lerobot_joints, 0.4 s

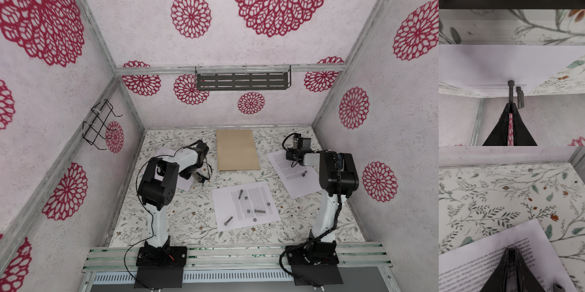R joints -7 123 69 9 -1 0, 526 -359 17, 71 -7 -70, -10 -99 0, 12. L joints -21 117 78 -51 -37 92, 381 271 55, 23 57 -79, -93 38 0, 7. Camera -125 61 880, 63 0 -77, -1 -100 -1
{"right_j1.pos": -6.7, "right_j2.pos": 122.9, "right_j3.pos": 69.2, "right_j4.pos": 8.8, "right_j5.pos": -0.6, "right_j6.pos": 0.4, "right_grip.pos": 13, "left_j1.pos": -20.5, "left_j2.pos": 116.6, "left_j3.pos": 78.1, "left_j4.pos": -51.2, "left_j5.pos": -37.2, "left_j6.pos": 91.9, "left_grip.pos": 7}

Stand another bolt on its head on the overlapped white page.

{"right_j1.pos": -6.7, "right_j2.pos": 122.9, "right_j3.pos": 69.2, "right_j4.pos": 8.8, "right_j5.pos": -0.5, "right_j6.pos": 0.4, "right_grip.pos": 29, "left_j1.pos": -20.4, "left_j2.pos": 116.7, "left_j3.pos": 78.3, "left_j4.pos": -51.0, "left_j5.pos": -36.8, "left_j6.pos": 91.7, "left_grip.pos": 27}
